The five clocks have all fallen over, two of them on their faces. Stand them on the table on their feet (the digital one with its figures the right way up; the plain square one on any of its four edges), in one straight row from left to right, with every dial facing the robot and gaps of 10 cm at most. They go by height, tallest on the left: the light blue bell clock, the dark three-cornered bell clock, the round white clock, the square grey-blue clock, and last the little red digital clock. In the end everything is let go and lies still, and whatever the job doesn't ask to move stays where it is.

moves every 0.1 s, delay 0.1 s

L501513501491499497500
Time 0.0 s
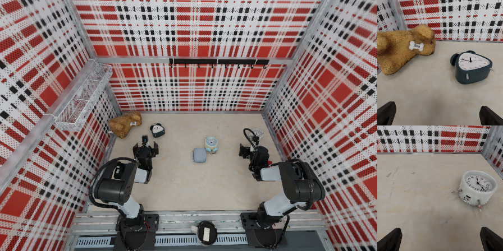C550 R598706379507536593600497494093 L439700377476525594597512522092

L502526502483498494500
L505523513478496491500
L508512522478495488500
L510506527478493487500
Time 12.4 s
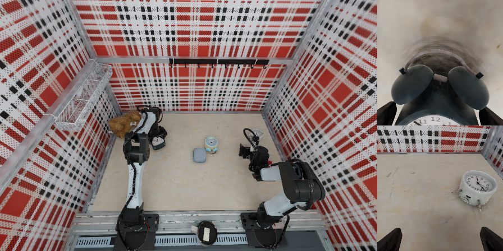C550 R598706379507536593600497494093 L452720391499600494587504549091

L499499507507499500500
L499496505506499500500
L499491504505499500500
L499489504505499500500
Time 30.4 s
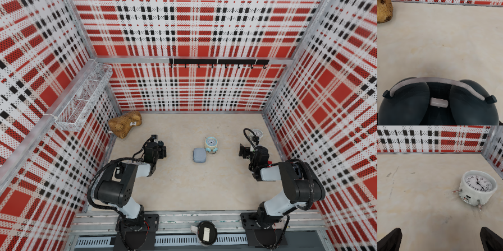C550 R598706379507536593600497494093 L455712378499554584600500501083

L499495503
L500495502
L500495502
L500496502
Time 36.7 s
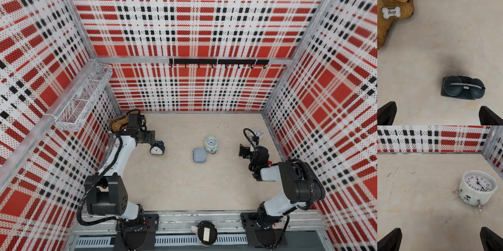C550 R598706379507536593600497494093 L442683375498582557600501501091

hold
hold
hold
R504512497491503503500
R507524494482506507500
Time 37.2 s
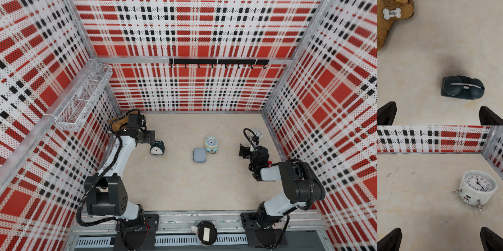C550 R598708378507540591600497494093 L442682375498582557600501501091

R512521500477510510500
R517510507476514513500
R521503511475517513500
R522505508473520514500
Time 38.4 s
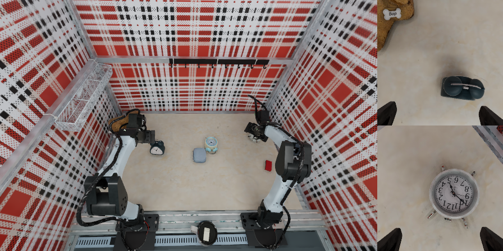C550 R614704401521587544582509443093 L442682375498582557600501501091

R516510496479516503500
R513510494483513502500
R510511490486509501500
R508509491489507500500
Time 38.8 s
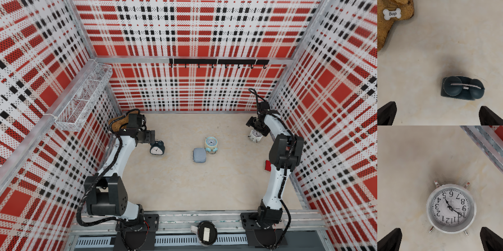C550 R618703406522592531574505433093 L442682375498582557600501501091

R506509490491505500500
R505509489492504499500
R505509489493503499500
R505509491494503499500
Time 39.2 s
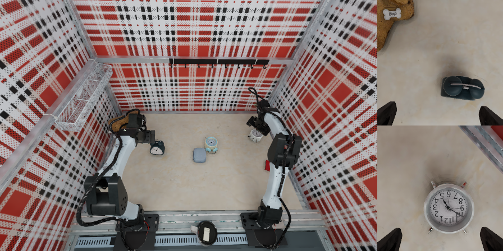C550 R618704405522594528572503431093 L442682375498582557600501501091

R505508492494502499500
R505508493495502499500
R505507494496502499500
R503505495497501499500
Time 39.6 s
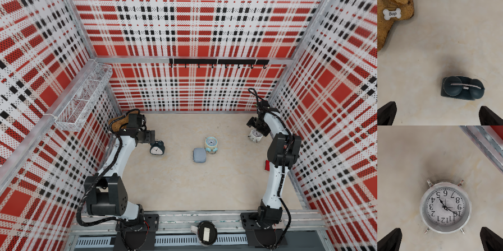C550 R619705404523594524571501430093 L442682375498582557600501501091

R501502497
hold
hold
hold
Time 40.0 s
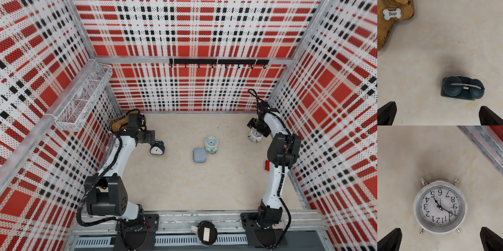C550 R620706403524595522571499430093 L442682375498582557600501501091

hold
R501503505502499500500
R502507509503498500500
R504517509503498500500
R505527508502497500500
R506534505
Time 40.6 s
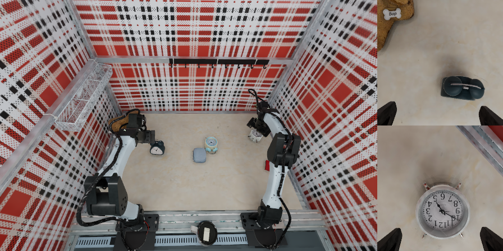C550 R621710405524594524571500430093 L442682375498582557600501501091

R506537505499497501500
R504531505
R503524505500497501500
R501516503
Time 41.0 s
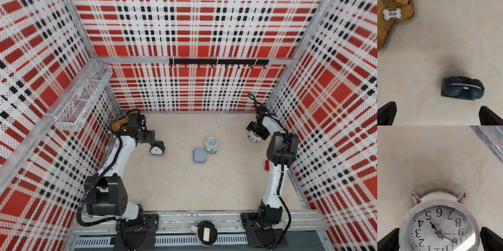C550 R623718405524594522571499430093 L442682375498582557600501501091

R499511503
R499509501
R498508500
R498507499
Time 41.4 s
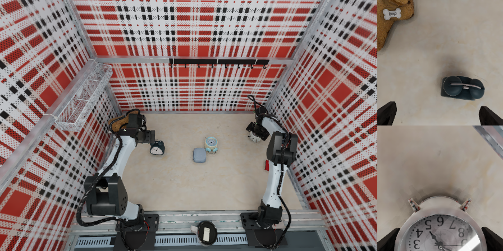C550 R623719406525594524571499430093 L442682375498582557600501501091

R498507499
R498507499
R498507499
R498506499499498501460
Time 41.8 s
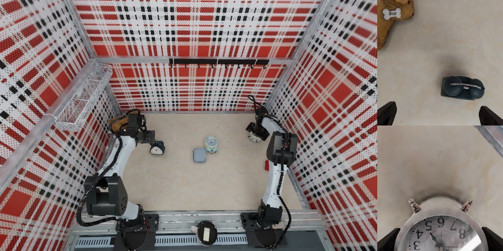C550 R623720406524594524572499431093 L442682375498582557600501501091

R499504500499499501460
R499502500499500500460
R499502500499500500460
R499502499499500500460
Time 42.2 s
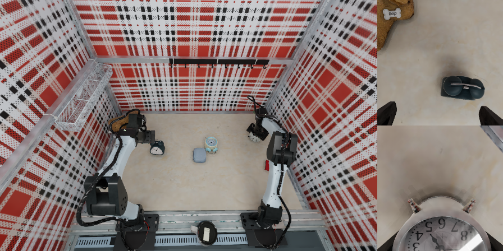C550 R623720406523594524572499431079 L442682375498582557600501501091

R499502499
R499502500
R499502499
R500502500
R500502499
R500502499
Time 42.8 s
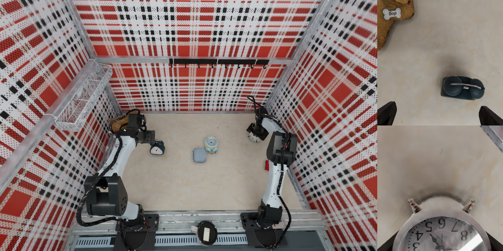C550 R623720406523594524572499431079 L442682375498582557600501501091

R499502498
R499502498
R500502498
R500502498
R500502498
R500502498
R499496488496505502490
R498491479492510503490
R496475480494521503490
R494460483497530503490
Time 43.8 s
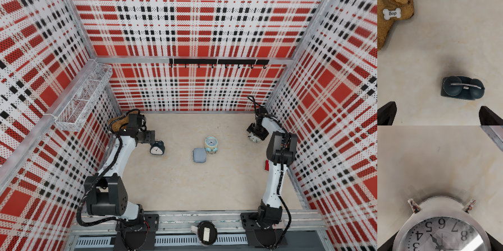C550 R622720404523596518568498427079 L442682375498582557600501501091

R489453484501537501490
R482449486505540498490
R474460481506541497490
R471470476507541496490
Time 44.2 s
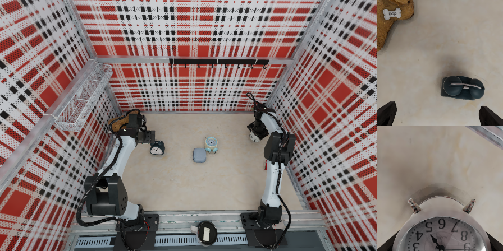C550 R617712400525596508540497408079 L442682375498582557600501501091

R474484477507538494490
R478491479507534493490
R489493487508526493490
R498496494509518493490
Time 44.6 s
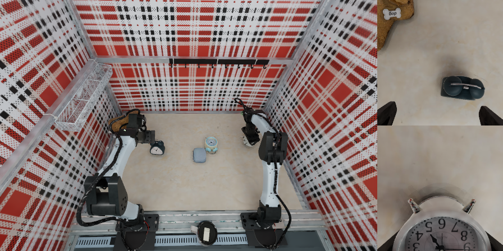C550 R606719392530595496510493401079 L442682375498582557600501501091

R505494499509512494490
R506495500507508496490
R507496500505505497490
R507496499503504497490
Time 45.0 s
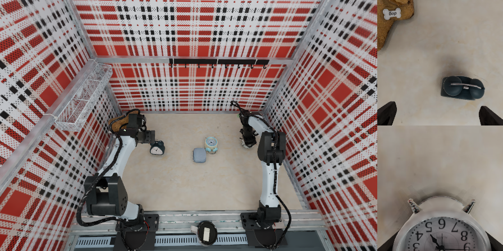C550 R606720392532595498504497400079 L442682375498582557600501501091

R506496499503503498490
R506496499502503498490
R506496499502503498490
R506496499502502498490
R506496499502502498490
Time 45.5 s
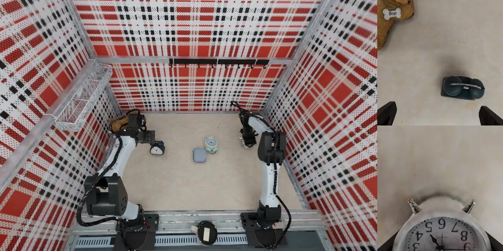C550 R606720392532595499503497400079 L442682375498582557600501501091

R505496498502502498490
R505496498
R505496498
R505496498
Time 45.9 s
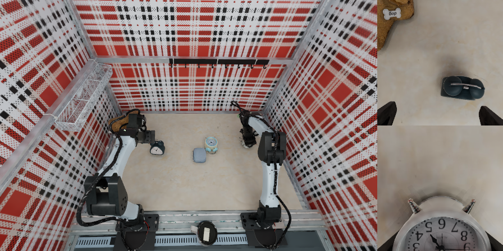C550 R606720392533595499503498400079 L442682375498582557600501501091

R505496498
R503497499
R501499500500500500490
R501499500500500500514
R501499500500500500514
R501499500500501500513
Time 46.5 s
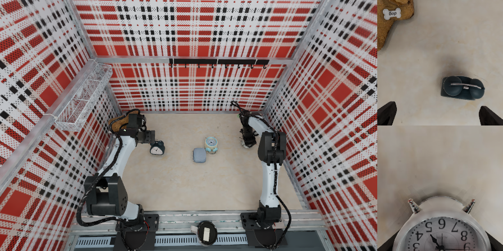C550 R606721392533595499502498400091 L442682375498582557600501501091

R501496500
R501493501
R501493501
R499489497500500500500
R498485492498501500500
R495474492
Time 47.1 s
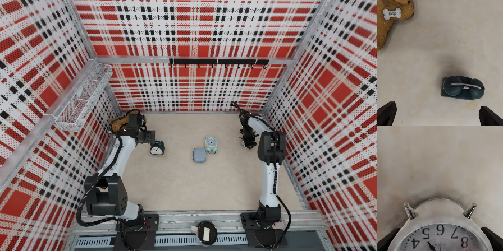C550 R607722390533594496502495400092 L442682375498582557600501501091

R491463495
R488453501502500500500
R487450504504500500500
R486458503503499500500
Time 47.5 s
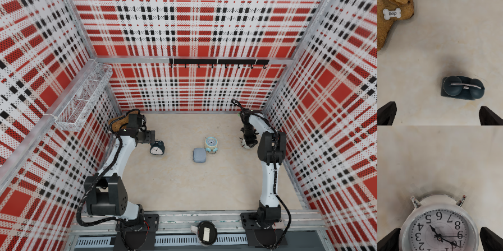C550 R605711392533594498501497400092 L442682375498582557600501501091

R488467501502499500500
R492479497
R495488496
R496493496
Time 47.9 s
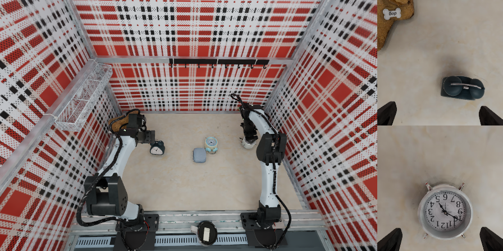C550 R604706393533595498502498400092 L442682375498582557600501501091

R496493498
R496493499
R496493500
R496493500
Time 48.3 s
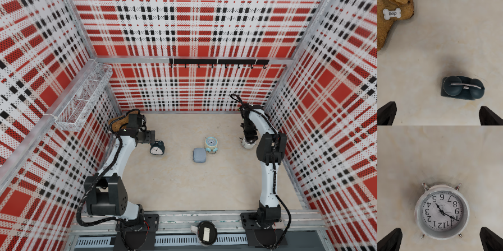C550 R603706392533594497502497400092 L442682375498582557600501501091

R497493501
R498494501
R500495501
R500496501
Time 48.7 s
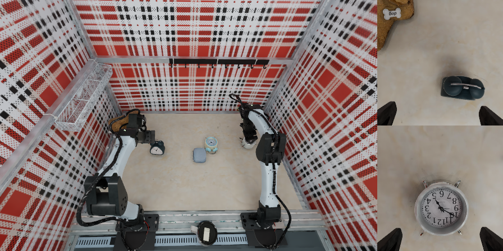C550 R603706392533594498502497400092 L442682375498582557600501501091

R500496501
R500497501
R500497500
R500498500
